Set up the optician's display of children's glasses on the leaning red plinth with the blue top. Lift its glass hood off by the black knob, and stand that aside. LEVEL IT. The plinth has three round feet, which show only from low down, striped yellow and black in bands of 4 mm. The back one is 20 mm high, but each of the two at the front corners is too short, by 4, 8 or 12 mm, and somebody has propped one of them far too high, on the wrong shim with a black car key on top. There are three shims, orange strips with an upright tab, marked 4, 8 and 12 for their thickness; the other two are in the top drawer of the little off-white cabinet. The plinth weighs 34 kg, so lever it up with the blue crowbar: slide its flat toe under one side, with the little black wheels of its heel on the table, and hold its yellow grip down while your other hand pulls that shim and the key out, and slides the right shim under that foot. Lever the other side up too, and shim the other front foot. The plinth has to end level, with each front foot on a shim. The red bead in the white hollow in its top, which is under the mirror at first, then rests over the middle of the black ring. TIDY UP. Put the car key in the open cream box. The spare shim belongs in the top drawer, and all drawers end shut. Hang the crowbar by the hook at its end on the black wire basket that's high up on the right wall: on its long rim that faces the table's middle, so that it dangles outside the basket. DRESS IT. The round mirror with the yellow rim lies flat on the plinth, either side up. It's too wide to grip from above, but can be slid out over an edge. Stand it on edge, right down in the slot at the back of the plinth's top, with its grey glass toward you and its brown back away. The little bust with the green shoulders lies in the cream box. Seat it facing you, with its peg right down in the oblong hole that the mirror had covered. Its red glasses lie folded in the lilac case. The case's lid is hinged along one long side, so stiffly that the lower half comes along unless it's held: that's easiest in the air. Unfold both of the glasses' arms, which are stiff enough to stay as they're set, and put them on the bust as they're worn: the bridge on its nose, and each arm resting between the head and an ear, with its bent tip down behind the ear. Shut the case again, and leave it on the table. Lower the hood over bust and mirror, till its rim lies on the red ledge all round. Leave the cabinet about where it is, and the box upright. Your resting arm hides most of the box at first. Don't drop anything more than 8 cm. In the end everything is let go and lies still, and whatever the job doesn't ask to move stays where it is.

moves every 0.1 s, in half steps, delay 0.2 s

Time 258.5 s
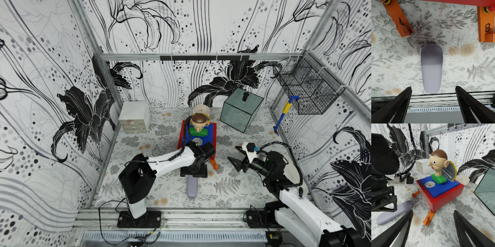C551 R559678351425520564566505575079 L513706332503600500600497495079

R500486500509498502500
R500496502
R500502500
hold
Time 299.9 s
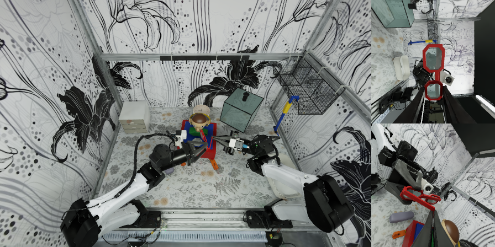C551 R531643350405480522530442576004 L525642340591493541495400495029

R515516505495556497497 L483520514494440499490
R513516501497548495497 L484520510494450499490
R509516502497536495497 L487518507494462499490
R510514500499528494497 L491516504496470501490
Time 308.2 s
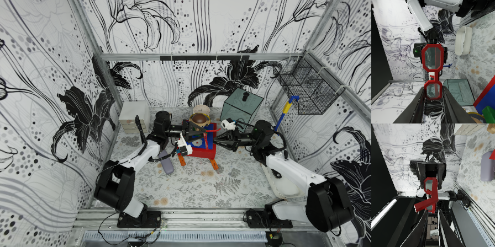C551 R532647347400501495501600499021 L525646356600505493495600498029

R470498504500506502500
R477494507502506502500
R481488508503506503500
R483488508505504503500
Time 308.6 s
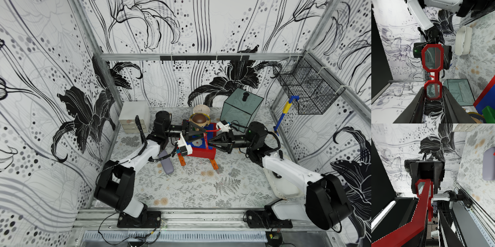C551 R526649346400502495502600497021 L525646356600505493495600498029

R489486506505502503500
R493484506
R495484503 L504498499
R497484503 L504498499
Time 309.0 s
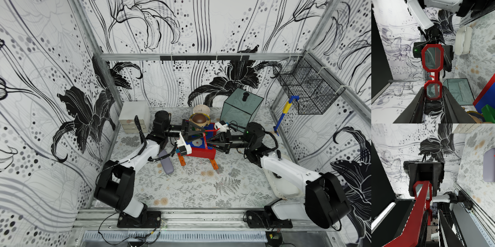C551 R525649346400502497502600497021 L524646357600505493495600498029

R497486503
R497486503
R497486503505502503479
R497488503503502503479
R496498501500502500492
L503504497
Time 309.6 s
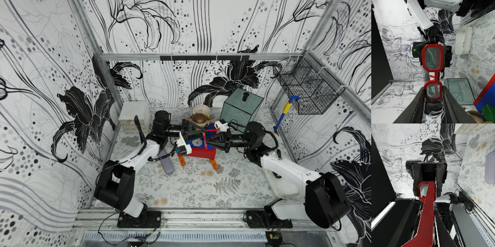C551 R524647347400501497501600499004 L524645357600505493495600499029

L503504497
L503504497
R502500500500506500500 L499506496498494500490
R504500499500514500500 L495506497498488500490
R508500498500524500500 L487508495498478500490
R512498497500532502500 L482506492498470500490
R518498498500544502500 L474504491498458500490
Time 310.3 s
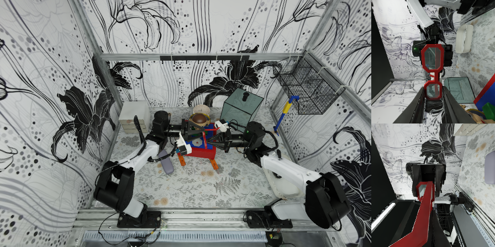C551 R524648347400501500501600498000 L524645357600505496495600499029

R525498503500554502500 L468504495496448501490
R529500504498564502500 L460506494496440501490
R535508509496570501500 L453506500496432501490
R538520514491572498500 L451504502498428500490
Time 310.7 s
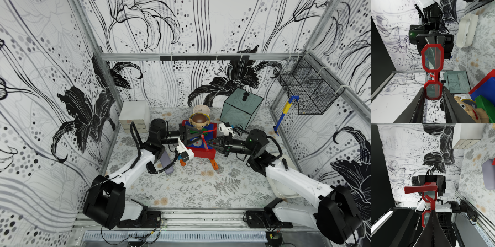C551 R524645344402499519499600500000 L521645353599504515496600498029

R539530520489572496500 L452504506498428500490
R538534525489566494500 L453508512496434501490
R538538525489560494500 L454512516496438501490
R536538525491552494500 L457514519496448501490
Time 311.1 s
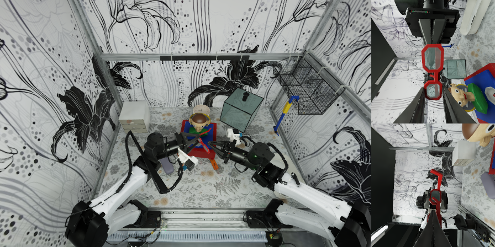C551 R526643342412496546496600502000 L518644349591504542497600498029

R535536521492542493500 L463514518496456501490
R530532518494530493500 L467508519498468500490
R526528515494518493500 L475504518498480498490
R519526510494510493500 L479502515500486498490
